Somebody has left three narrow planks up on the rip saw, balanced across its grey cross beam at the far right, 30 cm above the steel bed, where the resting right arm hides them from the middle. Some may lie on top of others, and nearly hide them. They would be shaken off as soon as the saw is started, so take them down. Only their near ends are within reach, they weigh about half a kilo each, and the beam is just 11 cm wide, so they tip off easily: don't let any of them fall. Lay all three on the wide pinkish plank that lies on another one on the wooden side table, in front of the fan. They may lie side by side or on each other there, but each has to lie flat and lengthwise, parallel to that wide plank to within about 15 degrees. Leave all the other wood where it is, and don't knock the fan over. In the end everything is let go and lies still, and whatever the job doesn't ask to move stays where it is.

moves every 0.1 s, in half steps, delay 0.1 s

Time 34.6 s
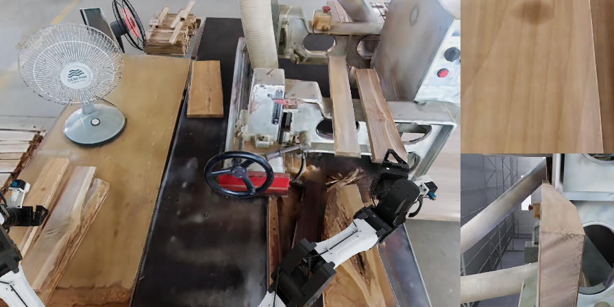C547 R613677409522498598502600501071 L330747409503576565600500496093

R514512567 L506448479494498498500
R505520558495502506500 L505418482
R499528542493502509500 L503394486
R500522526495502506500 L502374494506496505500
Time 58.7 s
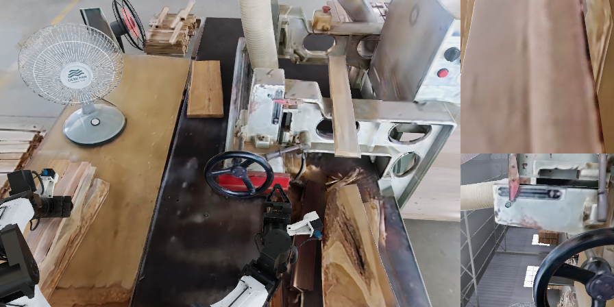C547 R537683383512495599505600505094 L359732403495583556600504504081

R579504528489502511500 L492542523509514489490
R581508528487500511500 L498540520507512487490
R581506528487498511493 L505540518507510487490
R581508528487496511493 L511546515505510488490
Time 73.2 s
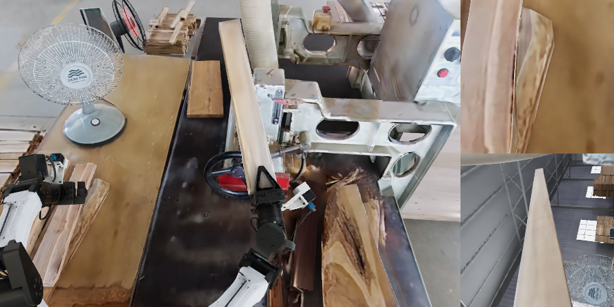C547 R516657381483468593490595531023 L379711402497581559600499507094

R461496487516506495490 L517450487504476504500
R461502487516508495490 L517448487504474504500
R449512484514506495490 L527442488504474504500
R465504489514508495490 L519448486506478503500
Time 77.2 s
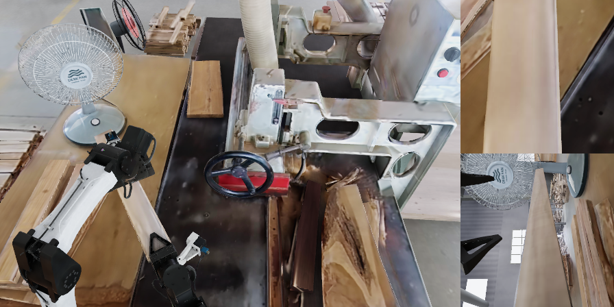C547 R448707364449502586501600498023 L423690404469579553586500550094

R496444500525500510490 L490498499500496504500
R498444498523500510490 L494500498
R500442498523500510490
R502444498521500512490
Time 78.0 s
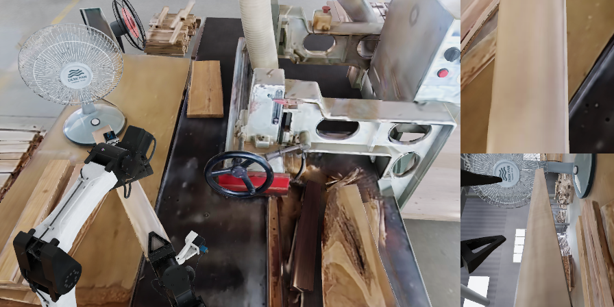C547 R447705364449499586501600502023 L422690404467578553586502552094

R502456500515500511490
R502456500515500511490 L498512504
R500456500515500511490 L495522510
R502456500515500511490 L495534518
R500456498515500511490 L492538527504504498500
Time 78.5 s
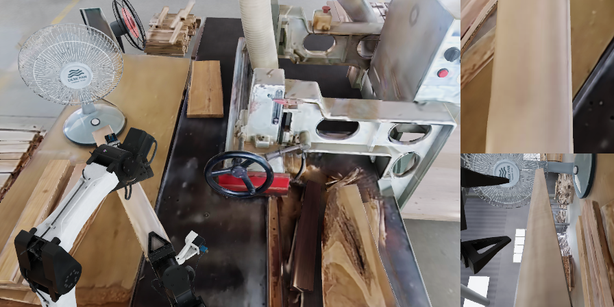C547 R447705364449499586501600502023 L422694404466579551585504552094

R500456498515500511490 L490536531506504498500
R502458500515500511490 L492530531506506498500
R502458498515500509490 L496518530510506495500
R502460498515500509490 L500512528508506495500
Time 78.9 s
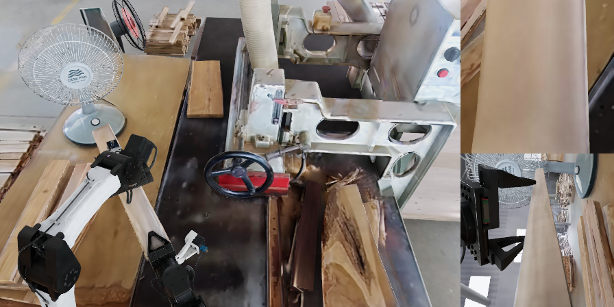C547 R447705364449498586500600502023 L420702407465579550585505552094

R502462498515500509490 L500508524508504495500
R502464496515500509490 L500504522508504495500
R502464496515500509490 L499510518506504496500
R502464496515500509490 L499512516504504496500
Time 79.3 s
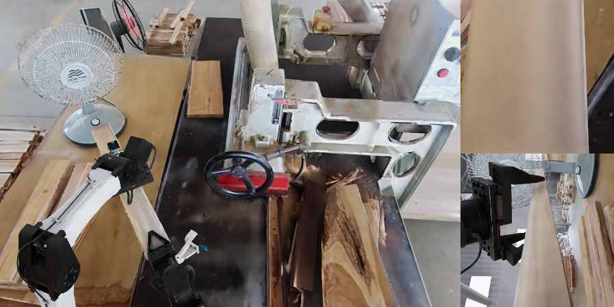C547 R447704364449498586500600503023 L419705409465579551585504552094

R502464496515500509490 L499510516504504496500
R502466496513500509490 L499506516504504496500
R502466496513500507490 L501504514
R502466498513500507490 L501500512
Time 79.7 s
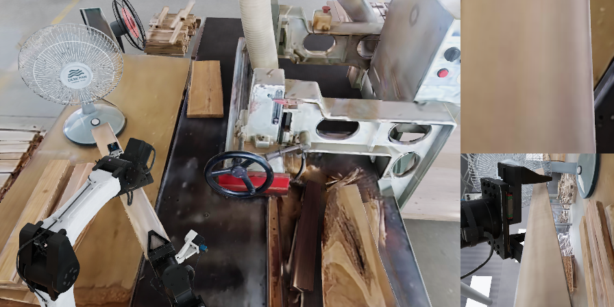C547 R447704364449497586500600503023 L419706410466578552585503552094

R502466498513500507490 L503500510
R502466498513500507490 L503500508
R502466498513500507490 L503502508
R502466498513500507490 L503502508
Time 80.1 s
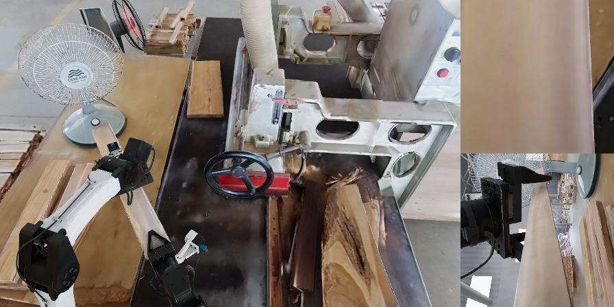C547 R447704364449497586500600503023 L419706410466578552586502552094

R502466496513500507490 L502502506
R502466496513500507490 L500502504
R502466498513500507490
R502468498513500507490
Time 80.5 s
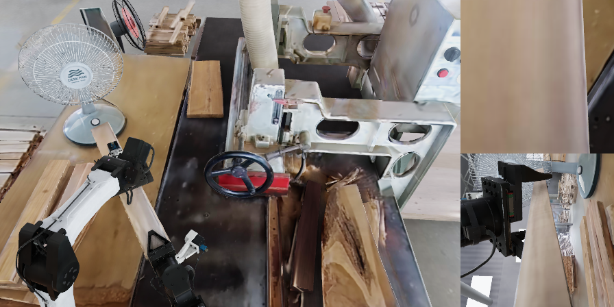C547 R447704364449497586500600504023 L419706411468578553586501550094

R502472498513500507490
R502472498513500507490 L500488500
R502472498513500507490 L500476500
R502472498513500507490 L500476500
R502472498513500507490 L500480500
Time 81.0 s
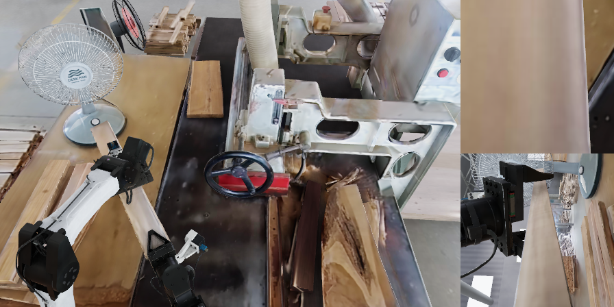C547 R447703364449496586499600504023 L419704411468578554586500550094

R502472498511500507490 L500492498
R502472498511500507490 L498498496
R502472498513500507490 L500496498498500502460
R502472498511500507490 L500496498498500502460
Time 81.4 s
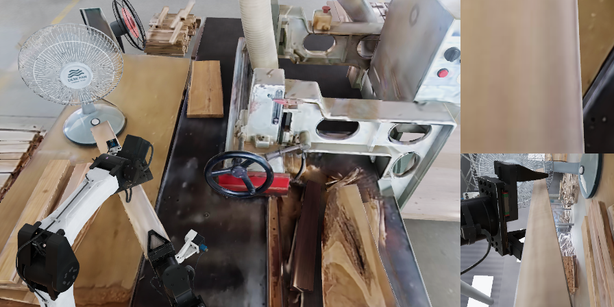C547 R447704364449496586499600504023 L419704411468578554586501550076

R502470498513500507490 L500496500498500502476
R502470496513500507490 L502496500500500500479
R502470496513500507490 L500496498500500500479
R502472496512500505490 L500496500500500500479
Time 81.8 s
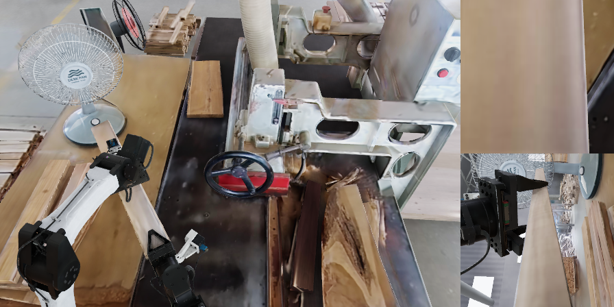C547 R447704365449496586499600504023 L419704411468579553586501550073

R502472496512500505490 L500496500
R502472496510500505490 L500498500
R502472496510500505490 L500500500
R502472496510500505490
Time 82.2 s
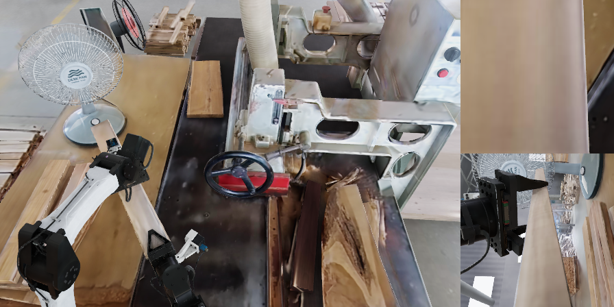C547 R447703364449496586499600504023 L419703411468579553586501551073

R502472496510500505490
R502474496510500505490
R502474496510500505490
R502474496510500505490
R502486498506500503540 L502478500
R500500500500500500540 L500456500
R500508500496500498540 L500458500
R497558506479500490534 L498456502508498501490
R507590515466504483528 L480466504512500501490
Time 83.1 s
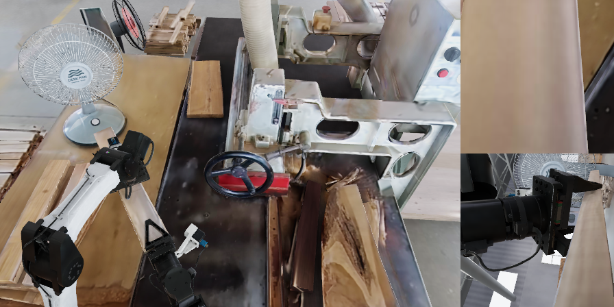C547 R449688363451476584489597522081 L419703410469582548587504549073

R518612523458508479513 L462474507512504501490
R543626531452514476500 L437480509514508501490
R565626539450520476500 L410476509518512501490
R578624542450524478500 L401458512524514502490
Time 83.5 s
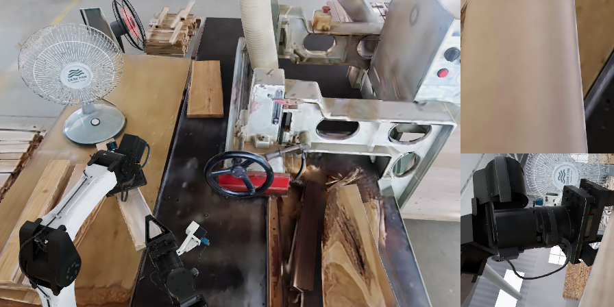C547 R452686363453474584489596524094 L415709408472585544588506546073

R549634534448516478500 L433436519530512504490
R510658529438504477500 L477420532536510501490
R490672527434498477500 L507414538538508499490
R488668525436498477500 L515420533536506497490
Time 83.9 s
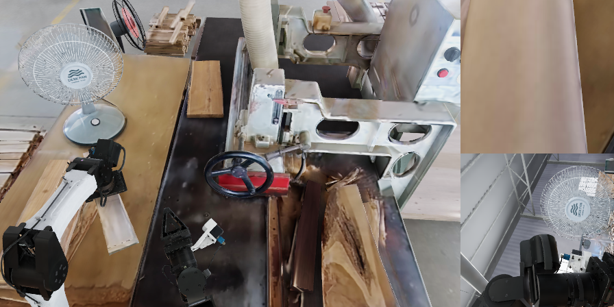C547 R462681365463469587491595530094 L402712406471586541590509543073

R490664523438498479500 L510422527534504497490
R490664523438498479500 L506424524534500497490
R490658521440498479500 L506428522532500497490
R518642523442506483500 L475452518524504498490
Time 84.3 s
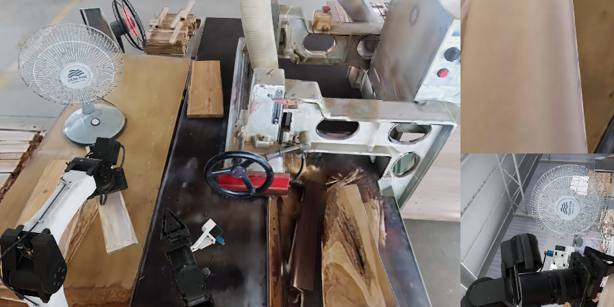C547 R461687367461476589494597523094 L404706408474583549591505541073

R544618526451512486500 L443484515516510499490
R567594529457518487500 L421516510506514500490
R548578518463514491500 L430524508500510500490
R529572512465508493500 L437522511500514500490
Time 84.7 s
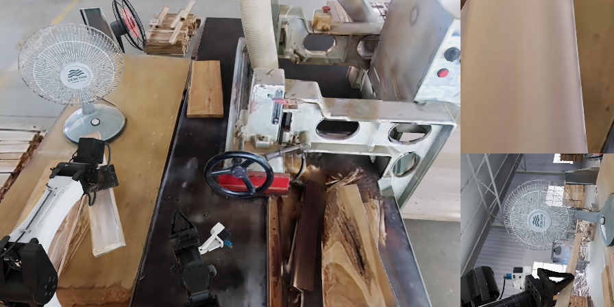C547 R470694370469486594499599514094 L394706407475581553592503539073

R519568510467504495500 L441514517506520498490
R523566512469506494500 L435516517508526495490
R519562510471504494500 L447510514508520497490
R509558507472502496500 L441506515508518497490
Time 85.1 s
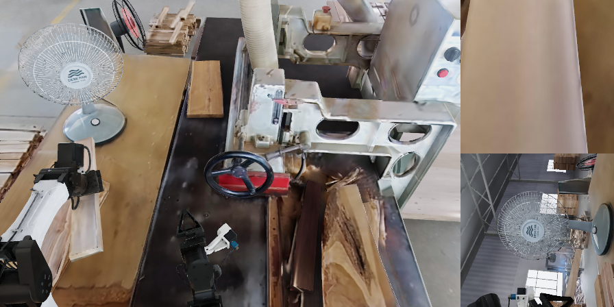C547 R472695371471488595500599512094 L385709407479582553594503533073

R502558506472500496500 L443506517508522497490
R500556506472500496500 L433510519510526495490
R500554506474502496500 L449512518508520495490
R502552506476502498500 L445520517506520496490
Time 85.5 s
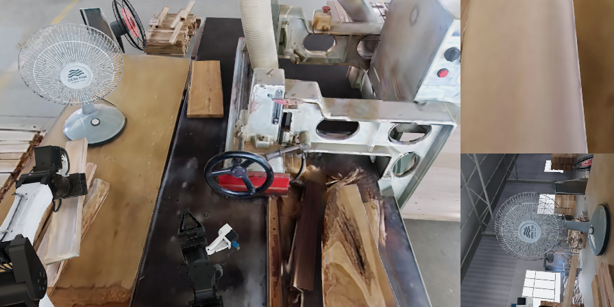C547 R472696371470490595500599511094 L374710406482582555596502527073

R502548506478502498500 L443530519504524496490
R502544506480502498500 L436538521503528494490
R502540506480502498500 L421544520502528494490
R502532504484502497500 L415542521503528494490
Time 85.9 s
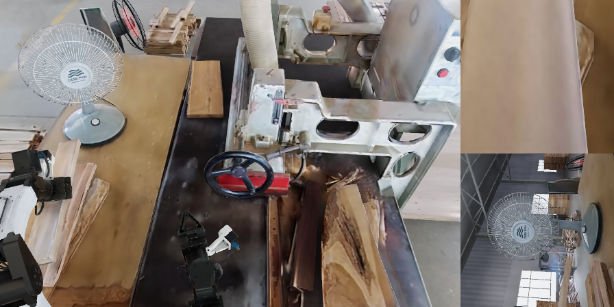C547 R472699371470495595501600505094 L362714404487582555598503520073

R502524504488500499500 L418530527505530494490
R502514502494500498500 L450512530510526495490
R502504500 L454512528509528493490
L452520522507528491490
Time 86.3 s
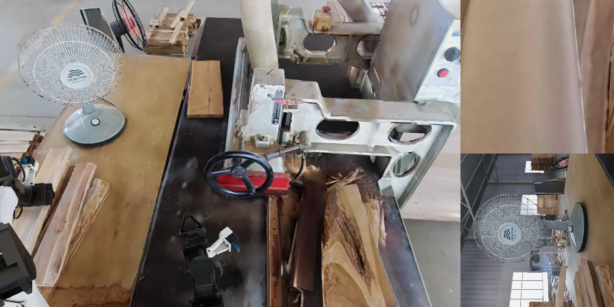C547 R473703372471501596502600499094 L348718404489583555599504513073

L440530523507530489490
R498494500 L435552517505524490490
R500494500 L441570511503520488490
R500494500 L459572511503518488490
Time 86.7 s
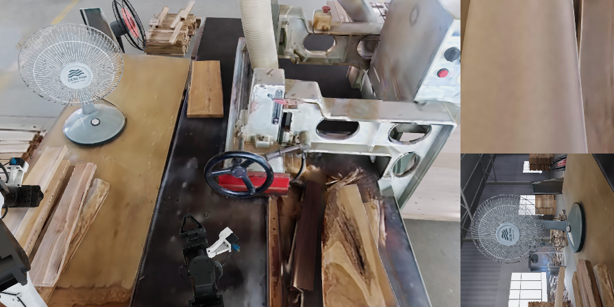C547 R473703372471501596502600499094 L337723404493583556600504505073

R500496500 L474564520507516487490
R498496500 L482552526511514489490
R498496500 L490548523509512489490
R500496500 L495554518507508487490
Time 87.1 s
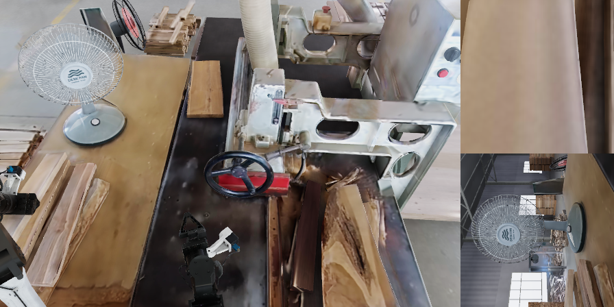C547 R473703372471501596502600499094 L333730405496583556600504501073

L501558512505506488490
L505560508503506486490
L506558503503506486490
L508560501501506484490
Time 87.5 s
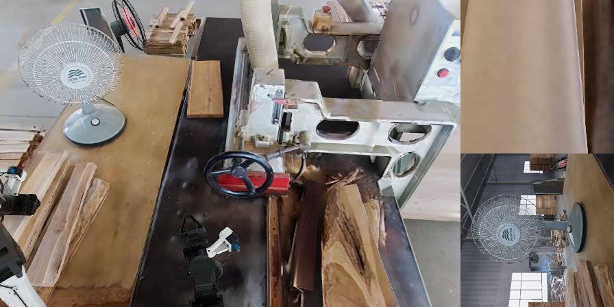C547 R473703372471501596502600499094 L331733407495581558600506500073

L510562497499504484490
L512564497499504482490
L512568495497504482490
L511572493497504482490
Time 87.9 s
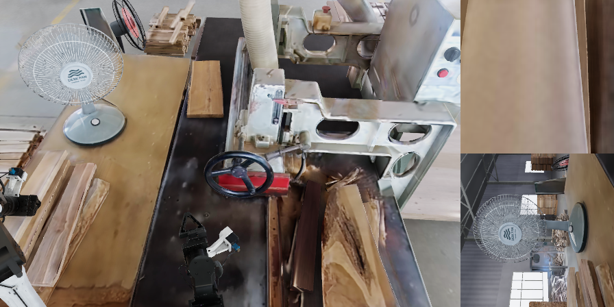C547 R473702372471500596501600500094 L331734408495580560600506500073

L513572493497504482490
L513568491495504482490
L513562491494504480490
L515558491494504480490
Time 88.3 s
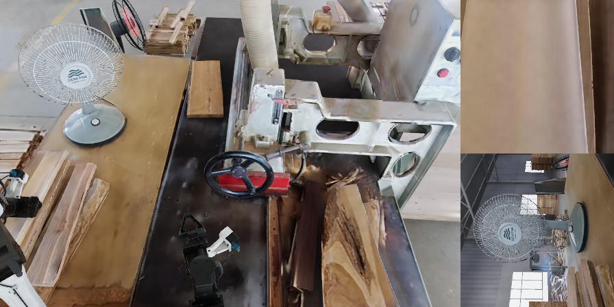C547 R473702372471500596502600500094 L331736408495580560600507500073

L515556491494504480490
L515554491494504480490
L515554491494504480490
L515548491495504482490
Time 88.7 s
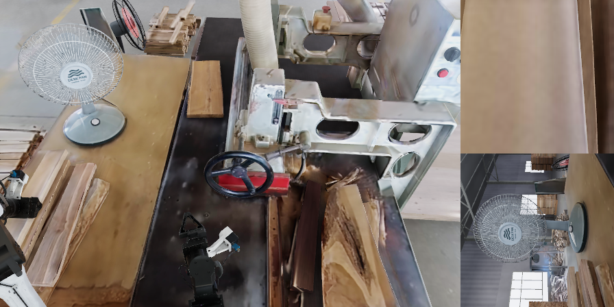C547 R473702372471500596502600500094 L330739408497580560600504500073

L517534491495504486490
L517518493495504490490
L515512493496502494490
L515512493496502494490
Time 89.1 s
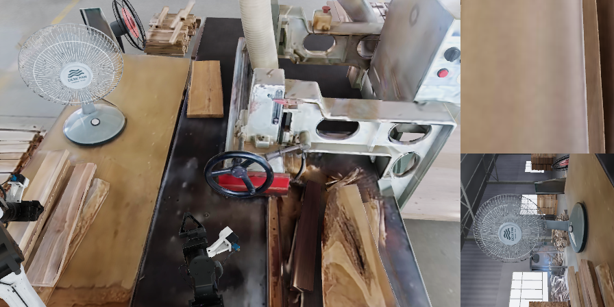C547 R473702372471500596502600500094 L331742408500580560600501499073

L511512493496502496490
L509512491
L505510492
L505510492
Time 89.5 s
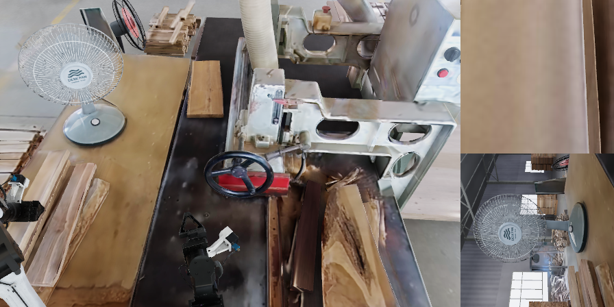C547 R473702372471500596502600500094 L331742408501580560600500499073

L505510492
L505510492
L503510494
L503508494
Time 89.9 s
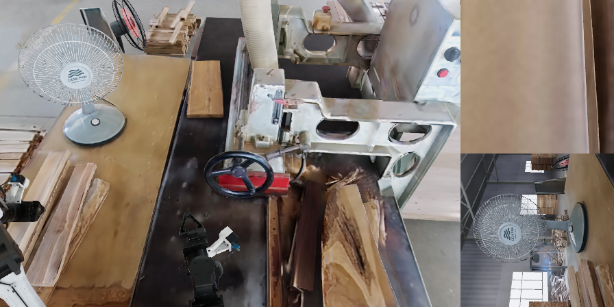C547 R473702372471500596502600500094 L331742408502580560600499499073

L503508494
L503508494
L503508494
L503508494
L502506496
L502506496496500500522
L502508496496498500522
L502508496496498500518
L496500502
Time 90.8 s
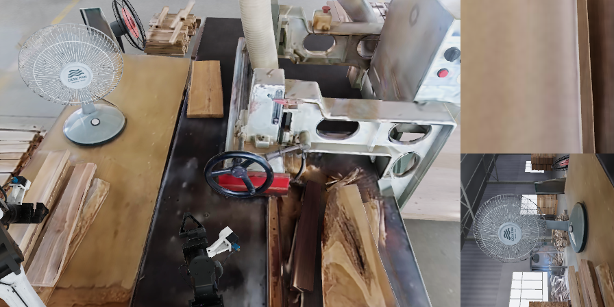C547 R473702372471500596502600500094 L334745404504583556600496498093

L483482515508498505500
L485480517508498503500
L485480517508498503500
L485480517508498503500
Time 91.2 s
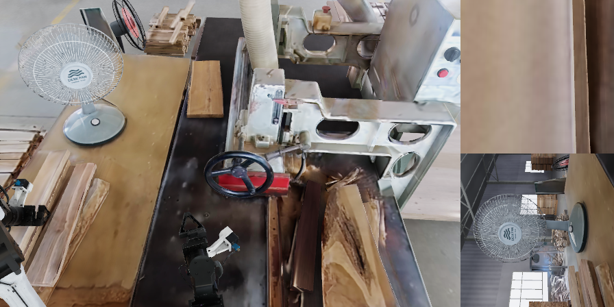C547 R473702372471500596502600500094 L334745405504583556600497498093

L487484513508498503500
L491492509
L496478500
L498460494
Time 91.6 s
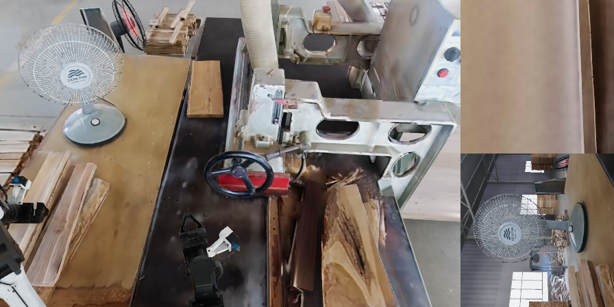C547 R473702372471500596502600500094 L332743406502581558600499498093

L505420486
L514384479
L528354476
L540338475
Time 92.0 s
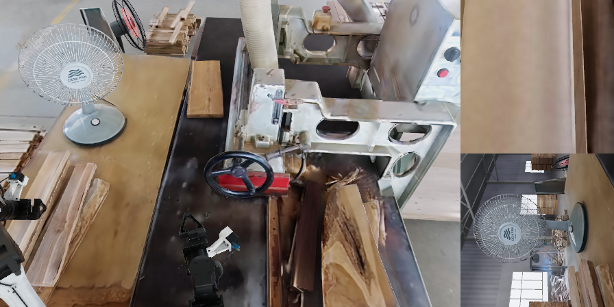C547 R473702372471500596502600500094 L332735406502581558600499498093

L542364474
L542402471496500494500
L538454475491500493500
L530482477491500493500
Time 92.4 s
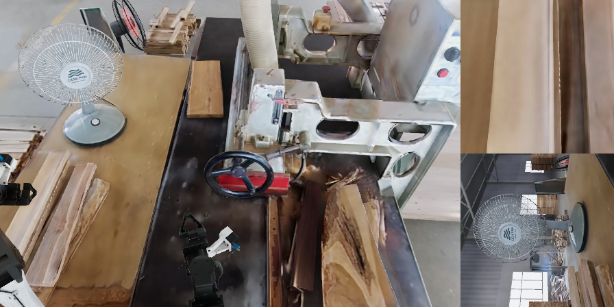C547 R473702372471500596502600500094 L335714405500579561600501499093

L522490480494500495500
L515488485
L513486487
L511484487
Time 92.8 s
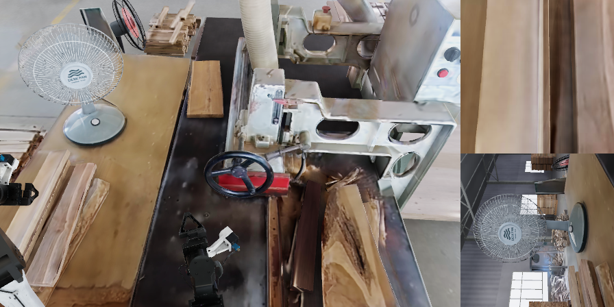C547 R473702372471500596502600500094 L336715404502581559600499499093

L509484489
L507486493
L506494496
L504504498
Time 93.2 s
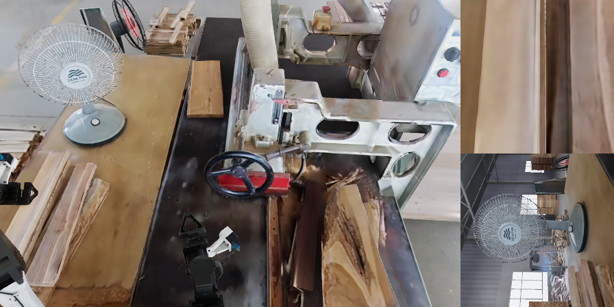C547 R473702372471500596502600500094 L337712403501580559600499499093

L502508498
L500508498
L500508500
L500506500
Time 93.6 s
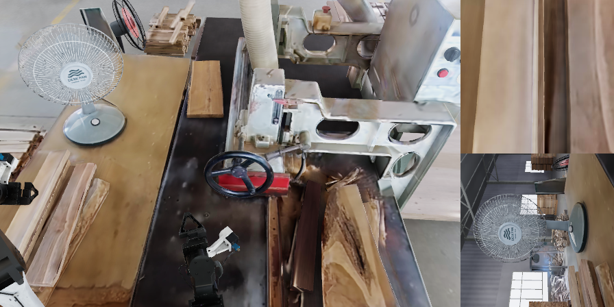C547 R473702372471500596502600500094 L338712403502581559600499499093

L498506500
hold
hold
hold
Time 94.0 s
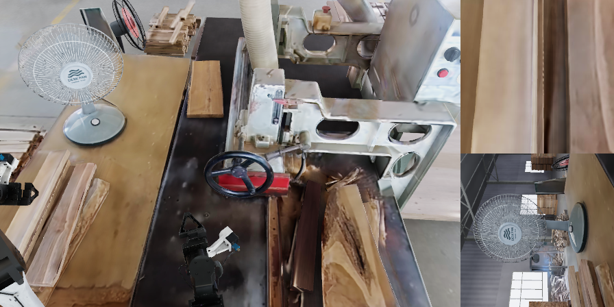C547 R473702372471500596502600500094 L338713403502581559600499499093

hold
hold
hold
hold
